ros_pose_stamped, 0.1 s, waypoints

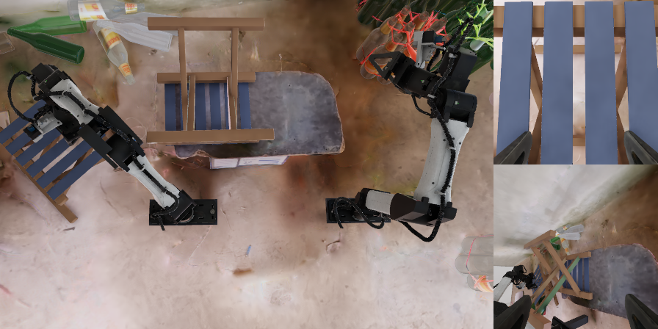R 333 -229 371, 63 57 -53, 3 -69 -72, 92. L 240 646 54, -35 34 -87, 72 69 -2, 88. Camera -112 204 1290, 20 -9 -98, -2 -100 9
right_pose: {position: {x: 0.3332, y: -0.2292, z: 0.3708}, orientation: {x: -0.865, y: 0.118, z: -0.312, w: 0.374}}
right_gripper: {position: 0.0918}
left_pose: {position: {x: 0.2404, y: 0.6458, z: 0.0544}, orientation: {x: -0.383, y: -0.888, z: -0.091, w: 0.237}}
left_gripper: {position: 0.0878}

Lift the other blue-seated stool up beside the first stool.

right_pose: {position: {x: 0.3332, y: -0.2292, z: 0.3707}, orientation: {x: -0.865, y: 0.120, z: -0.310, w: 0.376}}
right_gripper: {position: 0.0912}
left_pose: {position: {x: 0.2381, y: 0.6488, z: 0.0482}, orientation: {x: -0.389, y: -0.887, z: -0.090, w: 0.234}}
left_gripper: {position: 0.0895}
